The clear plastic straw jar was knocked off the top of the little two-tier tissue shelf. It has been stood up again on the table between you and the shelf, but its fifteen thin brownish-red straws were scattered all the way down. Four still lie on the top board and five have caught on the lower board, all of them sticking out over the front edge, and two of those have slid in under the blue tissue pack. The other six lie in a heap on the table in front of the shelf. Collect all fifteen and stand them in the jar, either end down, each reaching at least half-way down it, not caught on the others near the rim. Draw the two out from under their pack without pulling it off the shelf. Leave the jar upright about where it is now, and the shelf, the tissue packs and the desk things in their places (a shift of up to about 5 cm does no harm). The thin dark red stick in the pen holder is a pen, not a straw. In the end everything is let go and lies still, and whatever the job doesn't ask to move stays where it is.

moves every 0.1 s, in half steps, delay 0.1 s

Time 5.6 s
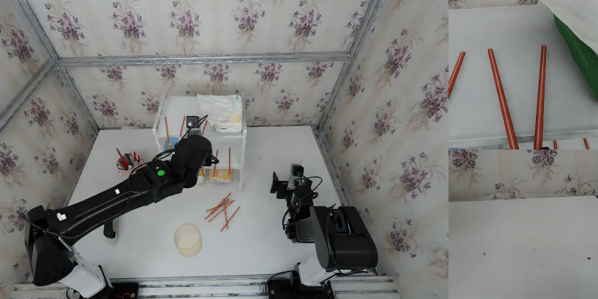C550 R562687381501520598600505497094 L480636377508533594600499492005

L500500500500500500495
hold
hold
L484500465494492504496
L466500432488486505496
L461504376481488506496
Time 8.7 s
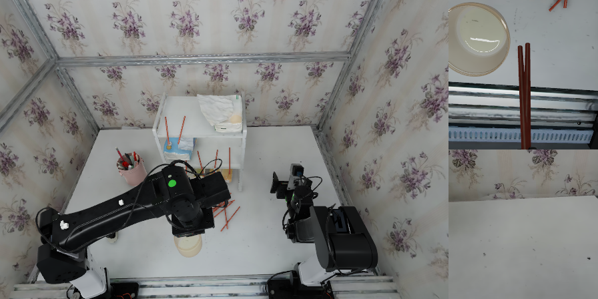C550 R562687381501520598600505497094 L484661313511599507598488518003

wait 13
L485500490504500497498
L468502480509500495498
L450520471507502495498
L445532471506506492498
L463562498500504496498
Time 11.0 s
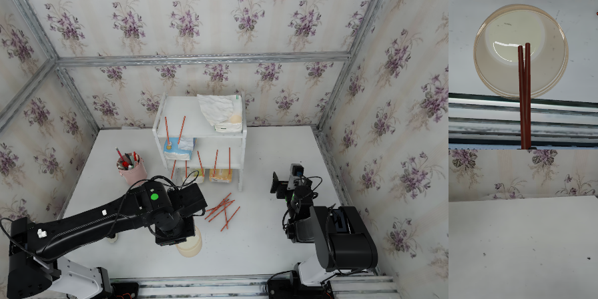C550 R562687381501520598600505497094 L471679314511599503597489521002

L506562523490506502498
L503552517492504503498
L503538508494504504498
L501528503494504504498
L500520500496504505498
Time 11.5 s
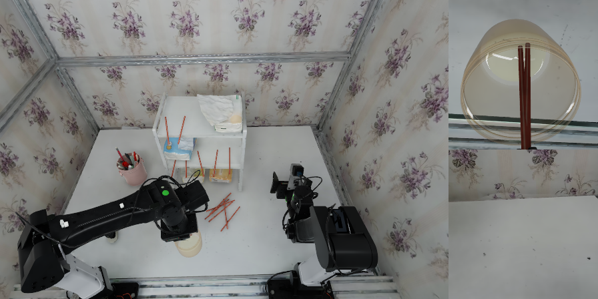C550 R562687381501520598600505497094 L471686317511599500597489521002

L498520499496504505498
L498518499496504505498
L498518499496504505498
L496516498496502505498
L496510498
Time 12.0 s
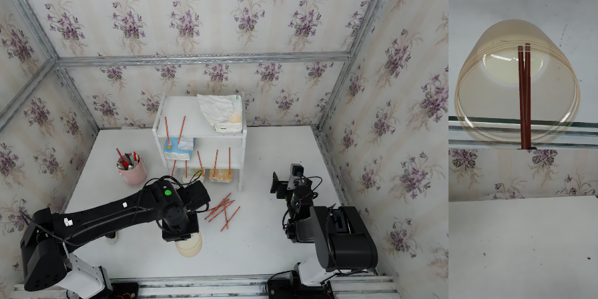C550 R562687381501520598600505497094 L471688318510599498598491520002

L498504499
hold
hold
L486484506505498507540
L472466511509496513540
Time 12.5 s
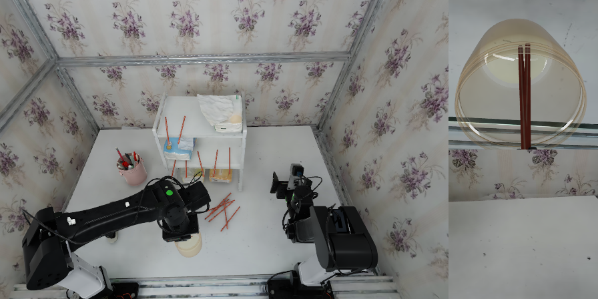C550 R562687381501520598600505497094 L471688317509600498598492520028

L472428531532498516540
L479392552553500515525
L483368572576504513517
L481354580588506512505
L476348589596504514500
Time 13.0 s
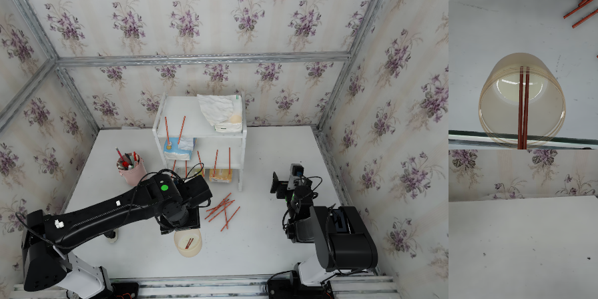C550 R562687381501520598600505497094 L470673326503597525599493515064

L476344599598502513500
L480340604602502515500
L485332604603502513500
L494324604606500507500
L497318601606500503500
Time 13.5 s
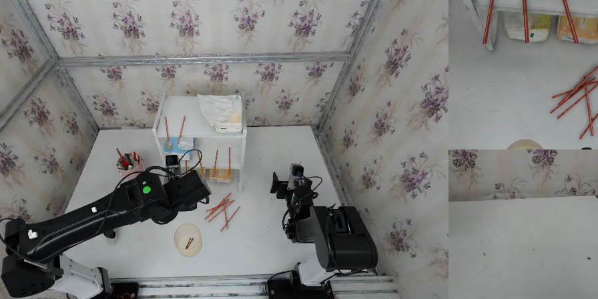C550 R562687381501520598600505497094 L468651343498570571600496507064

L495350591593498501500
L489388581578498505500
L480436590554494504500
L477462602537492502500
L479462601526492497500
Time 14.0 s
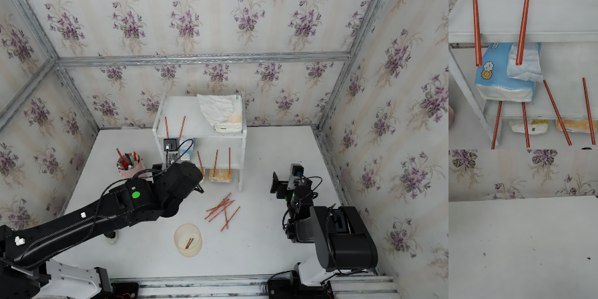C550 R562687381501520598600505497094 L465640360495539592600502505064

L491462591519496494500
L503470575514500494500
L503472566510500494500
L507464541512502490500
L511456523512502488500
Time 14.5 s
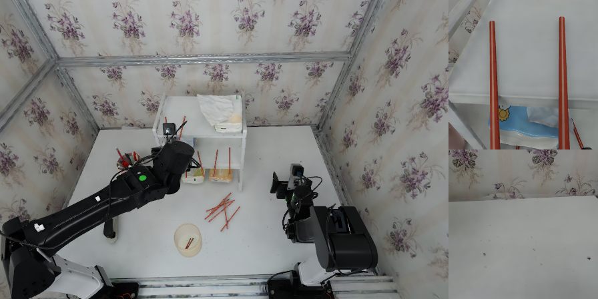C550 R562687381501520598600505497094 L460641375489537592599505510064

L513454509512504488500
L511456505512502488500
L511458505512502488500
L509458504512500488500
L507462504510500489500
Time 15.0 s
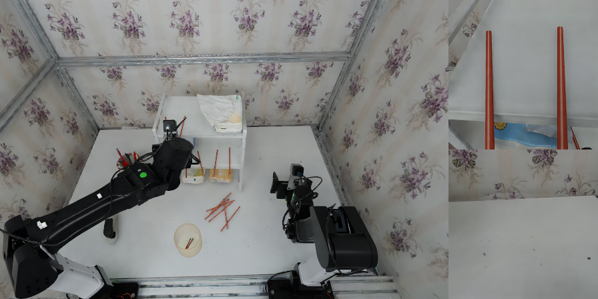C550 R562687381501520598600505497094 L461639376491535593600503509064

L504472502508500493500
L503488499
hold
hold
L495502497
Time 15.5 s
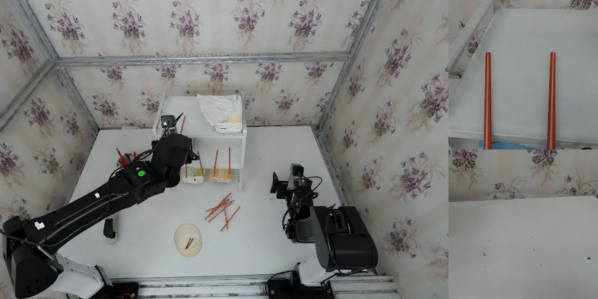C550 R562687381501520598600505497094 L462635377492531595600499508064

L495502497
L495502497
L496502498
L496502498
L496502498
L496502498
L496504498
L496504498
L498504499
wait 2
L500502500498500499460
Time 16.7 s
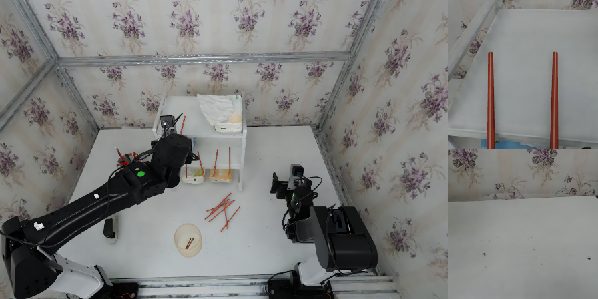C550 R562687381501520598600505497094 L462635377492531595600499509064

L500502500498500499460
L500502500498500499460
L503500499500500500474
L502500501500500500486
hold
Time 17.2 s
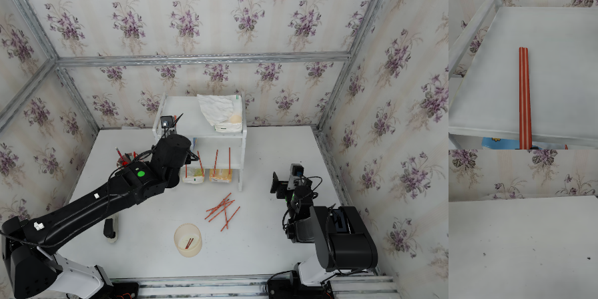C550 R562687381501520598600505497094 L462636377492532594600500509005

hold
hold
L487502463493492501496
L470504425485484504496
L480504372479488503500
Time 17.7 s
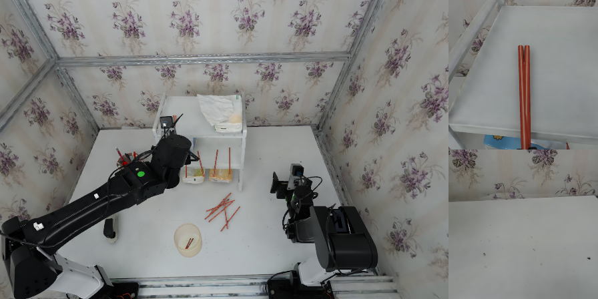C550 R562687381501520598600505497094 L461636373489534594599500511003

L492506335476496499500
L507518341463498489500
L509532360450494480498
L518560386432486475498
L532594398417482475498
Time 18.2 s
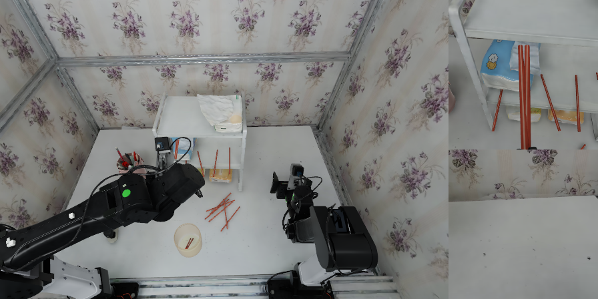C550 R562687381501520598600505497094 L469634344499555583599487510003

L544616397405480476498
L552620390401480476498
L553612388401480474498
L555602389403480475498
L549592400412482479498
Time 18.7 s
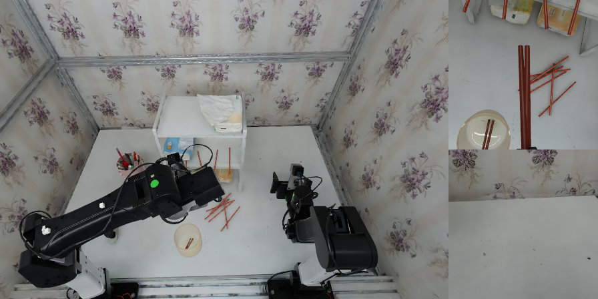C550 R562687381501520598600505497094 L479651330505588548594480527003

L546584411421482484498
L534568432438486490498
L518558449451486496498
L509542469466490501498
L503530479477494502498
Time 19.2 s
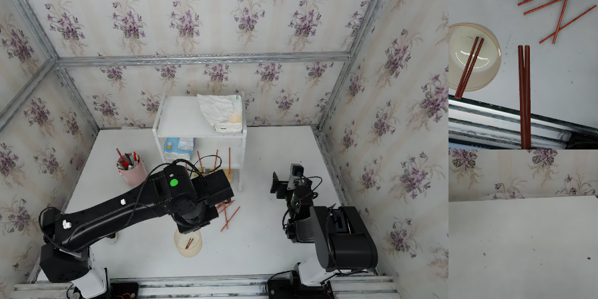C550 R562687381501520598600505497094 L486661318512598516590483540003

L500522487485496504498
L497520492488496505498
L495520493490496506498
L494520495492496507498
L494518495492498507498
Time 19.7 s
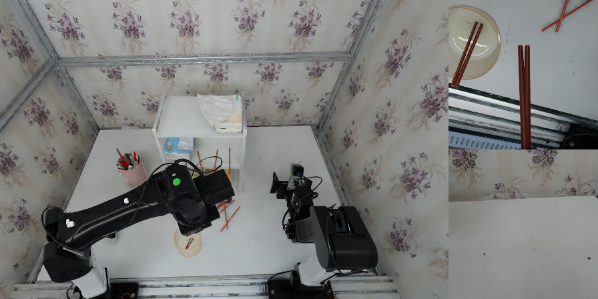C550 R562687381501520598600505497094 L487663317512599512590484542003

L495512496495498506498
L495506497
L495502497
L495498497
hold
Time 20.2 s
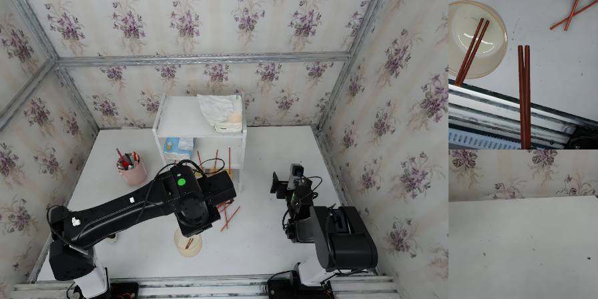C550 R562687381501520598600505497094 L486664317509599510590487543003

hold
hold
hold
hold
L486498487504500497498
L470498470506498496498
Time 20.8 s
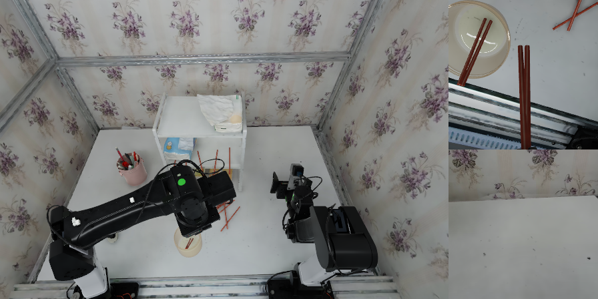C550 R562687381501520598600505497094 L486665316508599509590488543003

L459506457506502492498
L460502454508508484498
L472526484503508484498
L485554513498504486498
L498576532492502489498
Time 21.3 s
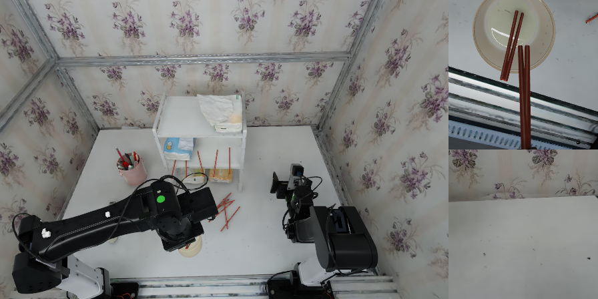C550 R562687381501520598600505497094 L475671309509599508590489542003

L501582543491502491498
L507566539493504488498
L513554533495508488498
L512544526495508491498
L510540521496506494498
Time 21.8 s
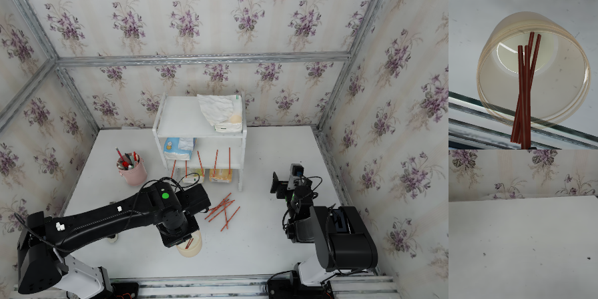C550 R562687381501520598600505497094 L471685316508600501588492546003

L509526513498506495498
L510514507500506496498
L511504505500506496498
L510502503500506496498
L510502503
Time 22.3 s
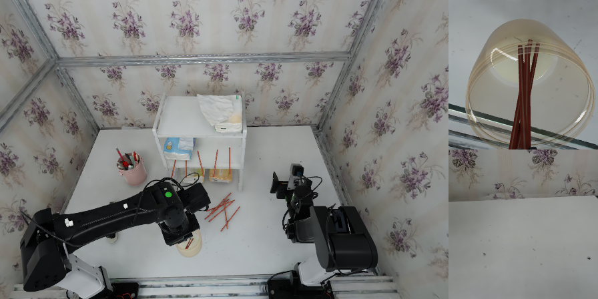C550 R562687381501520598600505497094 L471688317509600500589492545003

L509502504
L507502504
L505500503
L502500501
hold
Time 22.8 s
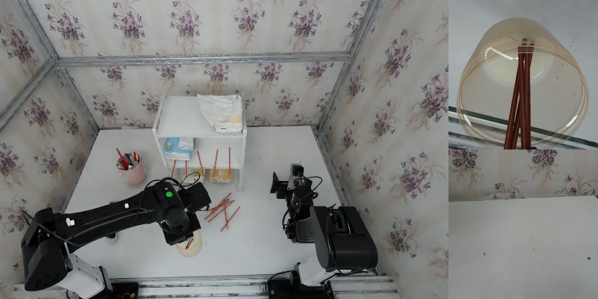C550 R562687381501520598600505497094 L472688317511599500589491544003

hold
hold
hold
L492482507506498505540
L484466514511498510540
L486446538532502511540
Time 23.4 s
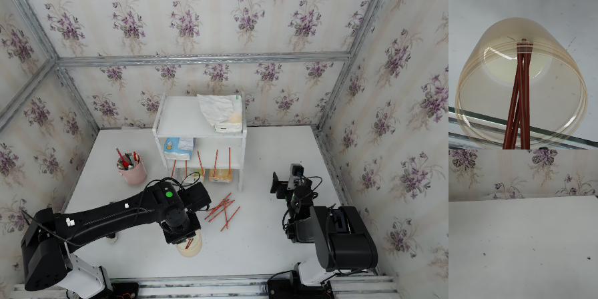C550 R562687381501520598600505497094 L472687318510600500590491544040

L492432556555508511540
L491436573575516515533
L488436583590520517514
L488436597598522517500
L484442606604520520500
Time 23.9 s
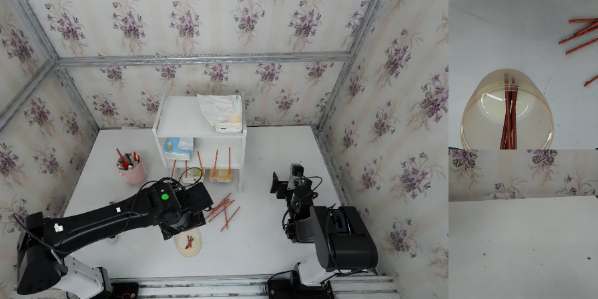C550 R562687381501520598600505498094 L471680329504593537594484530080

L486440609606520521500
L496430612611518519500
L501422607611516514500
L502416601607514513500
L495440587592512512500
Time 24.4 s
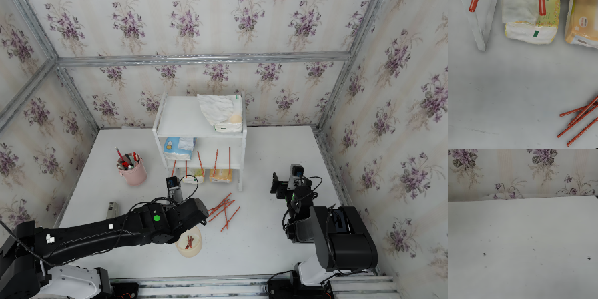C550 R562687381501520598600505497094 L466679346501556583600492504080

L492458576576510513500
L487470590554502509500
L489472604537498502500
L499464606527496495500
L506468592519500494500
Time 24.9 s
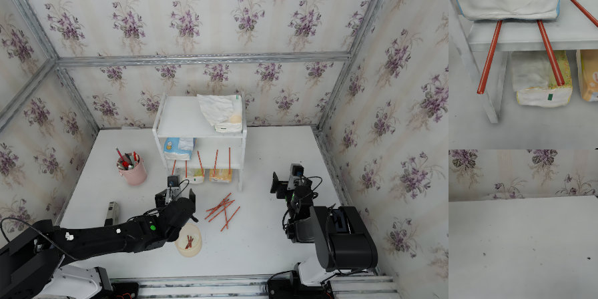C550 R562687381501520598600505498094 L459682362496538593600503503080

L512466575515502492500
L515460570514502489500
L518458549512502488500
L519462529512502488500
L522466515512504490500
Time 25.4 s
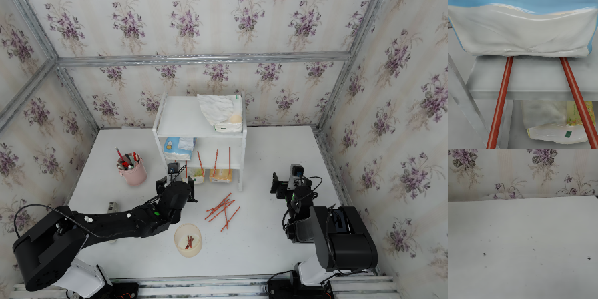C550 R562687381501520598600505498094 L458682372495536593600504504080

L519468512510502489500
L517470511509502491500
L515470510509502491500
L513474509509502491500
L511482505505500494500
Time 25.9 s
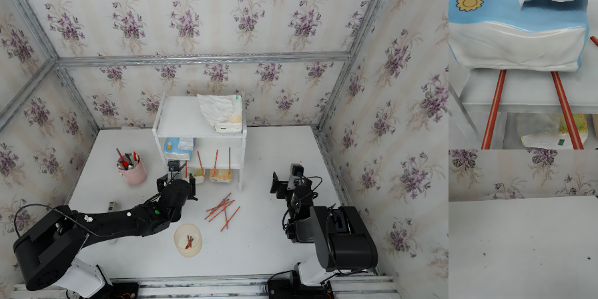C550 R562687381501520598600505498094 L460679373497533594600501503080

L505490503
L504494502
hold
L498504499
L498504499
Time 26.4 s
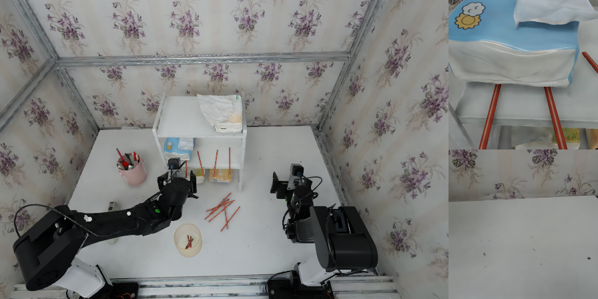C550 R562687381501520598600505498094 L460678374497532595600499503080

L498504499
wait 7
L498500499500500500460
L498500499500500500460
L498500499500500500460
L498500499500500500460
L498500499500500500468
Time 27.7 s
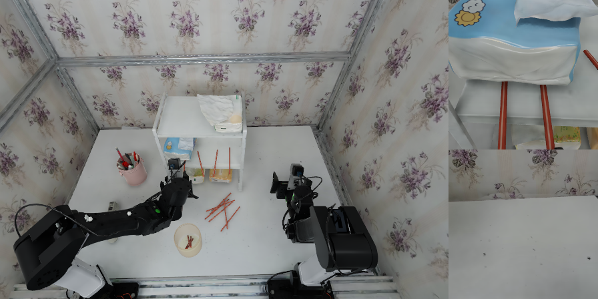C550 R562687381501520598600505498094 L460678374497532595600499504009

L498500499500500500491
hold
hold
hold
L492496485486498502498
L486494471472494502498
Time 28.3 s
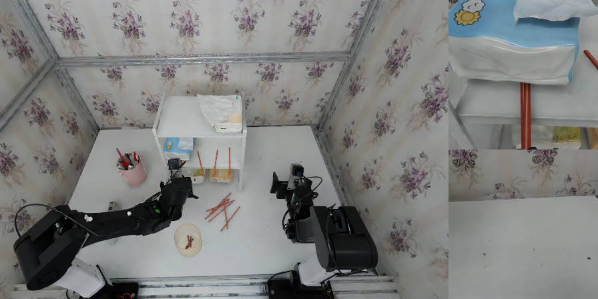C550 R562687381501520598600505498094 L460678374497533594600499504002

L480496441469492505498
L478502418473492505498
L480516383472494506498
L476526363470496507498
L484516361455492500498
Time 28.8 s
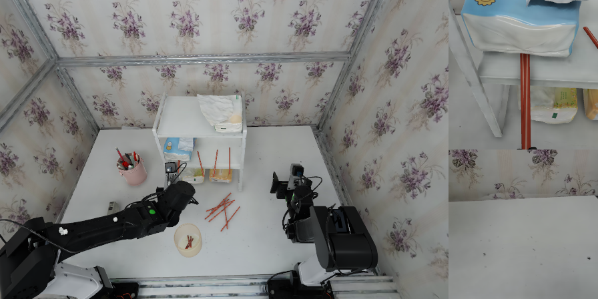C550 R562687381501520598600505498094 L460675359495545589600498506002

L495504366443490494498
L514494382429482485498
L524490387420476481498
L531504386412472484498
L532512380407472485498
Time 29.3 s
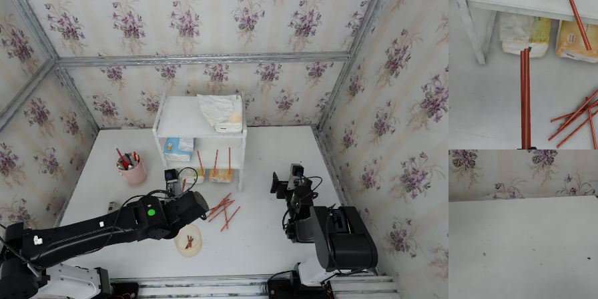C550 R562687381501520598600505498094 L470668340501573568598485514002

L535508379407472485498
L538500383410472484498
L538496396419476487498
L535496406427480489498
L524500425443484494498
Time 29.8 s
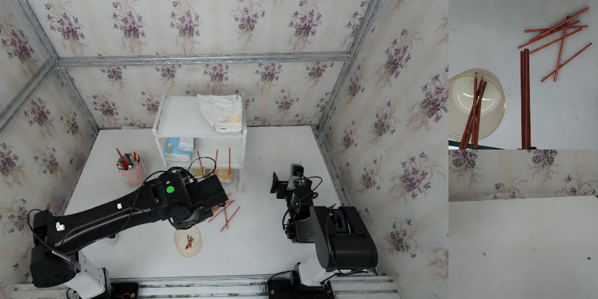C550 R562687381501520598600505498094 L483664325509595529592480535002

L515502443454488498498
L502506461468492502498
L494508471478496505498
L491508478486500506498
L490506484490500506498
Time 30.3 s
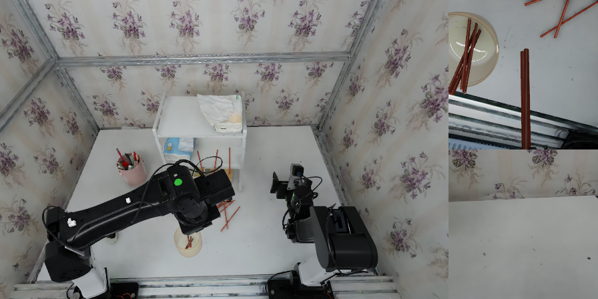C550 R562687381501520598600505498094 L487663319512598514589483542002

L491506487492500507498
L490506488493500505498
L492506489493500505498
L495504493
L495504496
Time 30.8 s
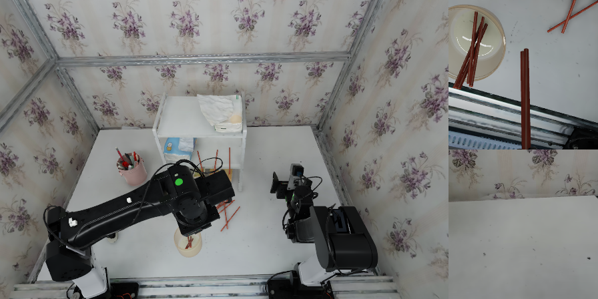C550 R562687381501520598600505498094 L486664317510599511590486542002

hold
hold
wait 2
L484496488496502494498
L465492476493504488498
L444498473493504483498
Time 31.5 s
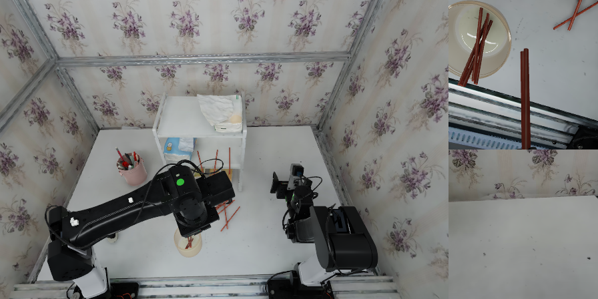C550 R562687381501520598600505498094 L484665315509599508590489543002

L433496478496504476498
L453524497500504478498
L474554512502504483498
L497582523500504491498
L509594531501504494498
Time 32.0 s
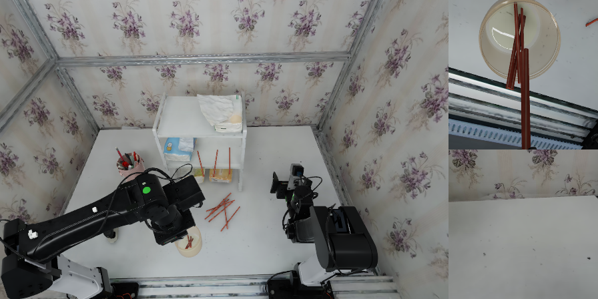C550 R562687381501520598600505498094 L471672313515599503588485545002

L512580530504504493498
L510570529504506493498
L508554524503504495498
L505548518502504496498
L505530512
